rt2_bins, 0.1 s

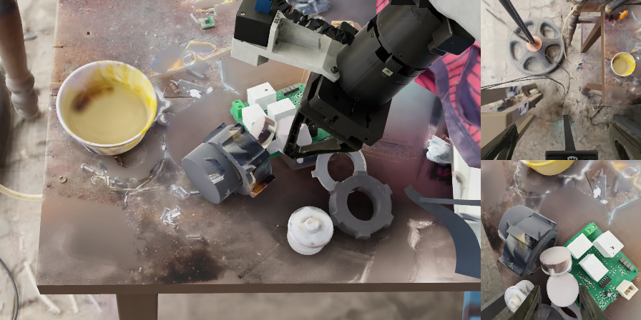R 349 -142 55, -9 42 -90, 90 -34 -25, 40. L 275 269 305, 46 -1 -89, 0 -100 1, 93. Camera 1 -12 712, 44 -10 -89, -4 -99 9

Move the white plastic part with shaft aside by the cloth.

0 128 128 128 128 128 128 179 128 128 128 128 128 128 0
